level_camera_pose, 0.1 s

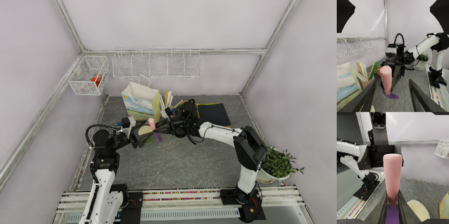R -66 601 379, -95 1 -32, -32 2 95, 21. L -93 546 349, 87 -5 50, 50 -1 -87, 69. Camera 875, 0 78 63, 100 0 0
R484650345405501468468502595021 L477636337587495550550499413069

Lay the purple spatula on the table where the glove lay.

R484650345405501468468501595015 L478637342583495555555499417070
